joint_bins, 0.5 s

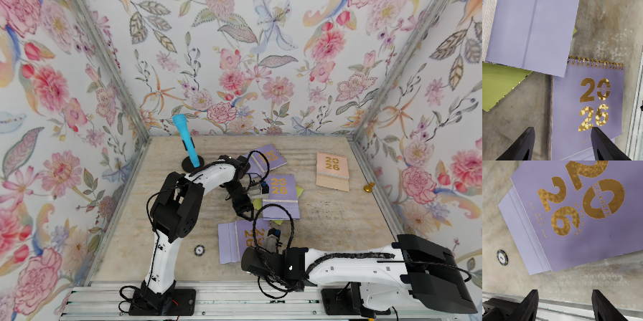R joints 78 89 46 -21 15 98, 111 22 59, 34 38 -86, -31 -82 -48, 52. L joints -31 124 93 -65 33 46, 280 25 56, -36 -42 -83, -88 -16 46, 54. Camera -61 60 798, 64 0 -77, 0 -100 0

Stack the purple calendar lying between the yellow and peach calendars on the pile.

129 130 128 130 129 129 141 128 127 127 129 128 130 148
